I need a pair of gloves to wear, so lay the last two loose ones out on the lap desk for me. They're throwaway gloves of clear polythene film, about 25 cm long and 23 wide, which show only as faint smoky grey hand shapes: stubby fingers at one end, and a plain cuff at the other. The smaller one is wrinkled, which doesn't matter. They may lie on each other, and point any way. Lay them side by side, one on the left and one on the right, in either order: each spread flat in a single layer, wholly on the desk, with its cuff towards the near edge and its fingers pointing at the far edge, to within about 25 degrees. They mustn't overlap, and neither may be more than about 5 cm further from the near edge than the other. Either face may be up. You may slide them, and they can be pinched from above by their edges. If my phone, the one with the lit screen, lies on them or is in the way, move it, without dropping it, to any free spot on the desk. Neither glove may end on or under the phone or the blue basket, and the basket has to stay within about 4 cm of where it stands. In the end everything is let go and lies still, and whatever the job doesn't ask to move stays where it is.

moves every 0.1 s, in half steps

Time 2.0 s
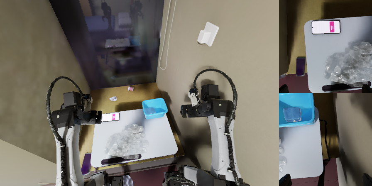C547 R571638341496587549600500508093 L437639332499587548600498506093

R466520498494490494493 L506544498486510503485
R432542499486482489493 L510586496474520509486
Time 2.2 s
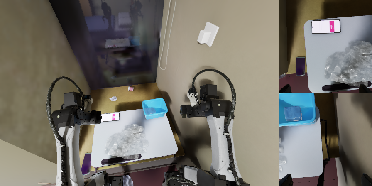C547 R568639341495588547599499512089 L437642332500589546600498504083

R386576497479470483485 L516654493457532512474
R368594498475466479488 L518692495449542514481
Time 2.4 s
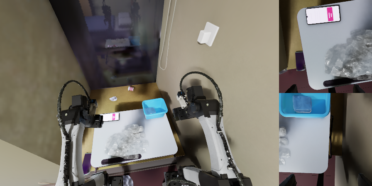C547 R556646340493591540597497525079 L439655330502594534600499496066

R364612502473466479484 L514712499451544512475
R366622508475470479489 L510712504458544510484
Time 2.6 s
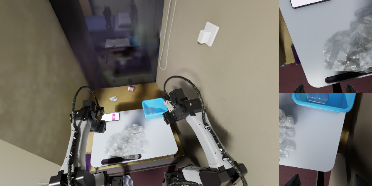C547 R544655339493595530592495538068 L441674328504599517599499486050

R371630510477470481484 L506696510466542508490
R373634510479468483489 L503684514472540505500
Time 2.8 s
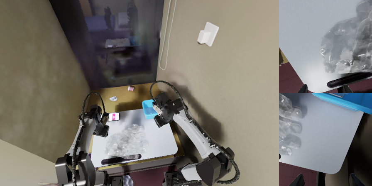C547 R532666338495598521587493549058 L442690328504600504597497476045

R381642513477464487485 L499644518484532503500
R387652511476460489490 L497614516494524504500
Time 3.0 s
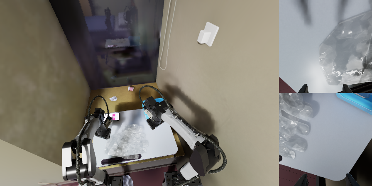C547 R522678339498599514581493558048 L442703328504600497595496469044

R408658508474458493494 L497560514502516502500
R422658503474454497500 L499528512504510502500
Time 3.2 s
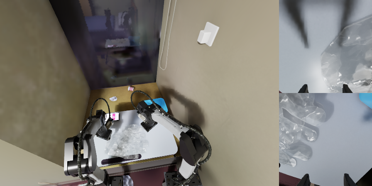C547 R515691340501600506574495567045 L441707330503600499594497466044

R450630502480462501500 L502510506
R468604501486470505500 L502506496
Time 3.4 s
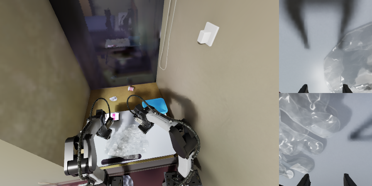C547 R512702340501600501568498573045 L441707331502600501594498465044

R482558497492482506500 L505506488494504500500
R488528497496488506500 L505506486492502500500
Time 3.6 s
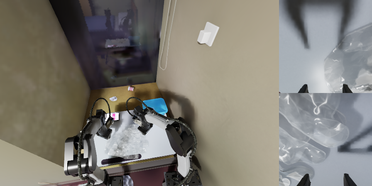C547 R510706340500600500565500576045 L441707332502600501594498465044

R494512496496494504500 L505506486492502500500
R498510490494496500500 L503506486492502500500
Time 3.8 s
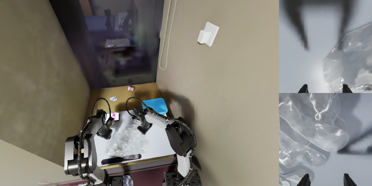C547 R510706341499600501564500577045 L441708331502600500593498464044

R503510486494496498500 L501504488
R505510486492498498500 L500502492
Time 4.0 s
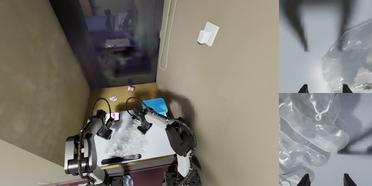C547 R509706341498600501564500577045 L442708330503600499593497464044

R505510486492498498500 L500502494
R505508488494498498500
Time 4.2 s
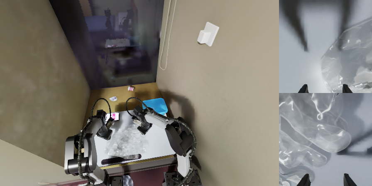C547 R509707341498600500564501577045 L442708330503600498593497464044

R502506492
R502502494
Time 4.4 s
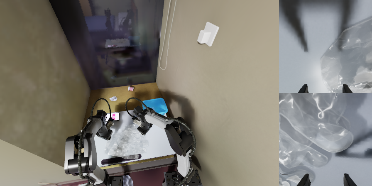C547 R510708340498600499563502577045 L442708330503600498593497464044

hold
hold
R502518498 L500516502
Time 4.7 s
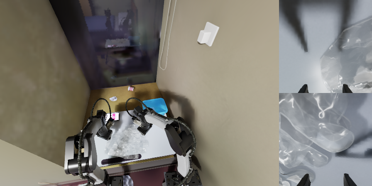C547 R510708340499600499563502577045 L442709330503600498593497464044

R502530500 L498530504
R500538502 L498538508
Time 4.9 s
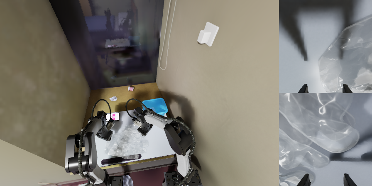C547 R511710339500600497563502577045 L442711328503600495593496464044

R496534508 L495532514
R493524512506502504500 L495524518508500500500
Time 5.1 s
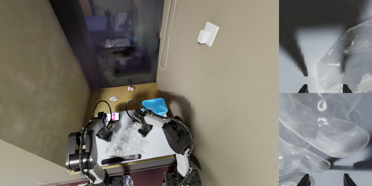C547 R511713338501600496563503577045 L442714328503600495593495464044

R491518514506502504500 L495518518508500500500
R491518514506502504500 L495518516508500500500
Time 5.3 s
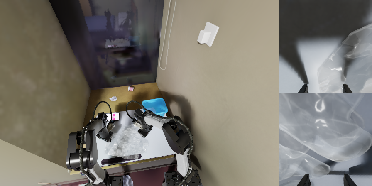C547 R511715339500600497563502577045 L442716329503600495593496464044

R493518512 L497518514506500500500
R496520510 L497516512506500500500
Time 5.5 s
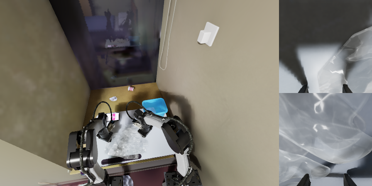C547 R511715339500600497563502577045 L442716329503600495593496463044

R496520508 L498518510
R496520508 L498518510
R496522508 L498518510
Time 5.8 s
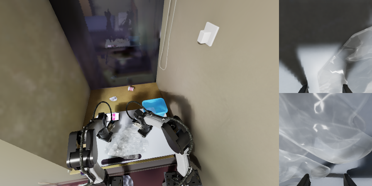C547 R511715339500600497563503577045 L442716329503600495593496463044

R496522508504502502460 L498518510506498500460
R496522508504502502460 L496518510504498500460
